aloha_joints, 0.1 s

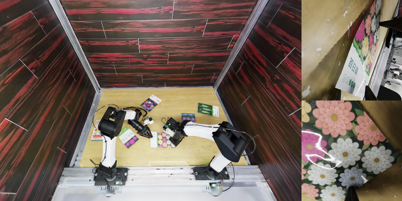R joints 43 96 50 -39 -1 -1, 201 -110 15, 5 6 -100, 71 -71 -1, 0. L joints -21 121 67 -50 56 19, 236 65 24, -43 -72 -55, -31 -45 84, 33. Camera -126 50 892, 63 1 -78, -1 -100 -2
[-0.375, 2.118, 1.166, -0.867, 0.973, 0.336, 0.35, 0.754, 1.667, 0.866, -0.683, -0.016, -0.021, 0.00]

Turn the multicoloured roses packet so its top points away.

[-0.450, 2.074, 1.117, -0.731, 0.995, 0.213, 0.36, 0.760, 1.695, 0.846, -0.713, -0.010, -0.033, 0.00]
